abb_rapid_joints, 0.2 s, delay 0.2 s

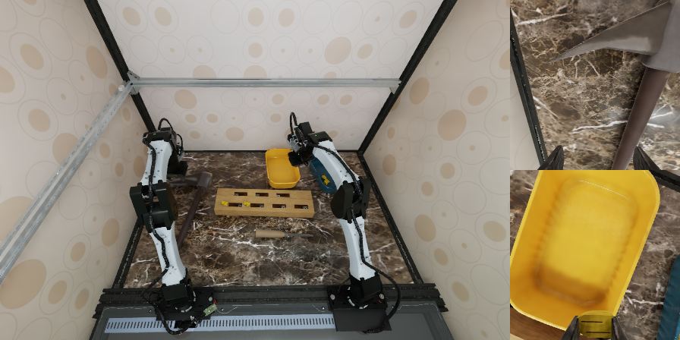R joints 18 140 141 -68 -1 -6, 535 -137 144, 37 13 -92, 38 -92 2, 26. L joints 9 125 124 -82 -5 13, 436 393 157, 9 10 -99, -4 -99 -11, 55. Camera -127 72 886, 64 -2 -77, -2 -100 1
T_ROB_R: MoveAbsJ [17.5,139.6,141.0,-68.0,-0.5,-5.6], vmax, fine, tool0;
T_ROB_R: g_MoveTo 25.5;
T_ROB_L: MoveAbsJ [9.2,125.2,123.8,-82.4,-5.2,12.6], vmax, fine, tool0;
T_ROB_L: g_MoveTo 55.4;

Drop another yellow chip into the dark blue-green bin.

T_ROB_R: MoveAbsJ [10.4,145.9,152.3,-75.2,-1.2,-9.8], vmax, fine, tool0;
T_ROB_R: g_MoveTo 4.2;
T_ROB_L: g_MoveTo 56.1;
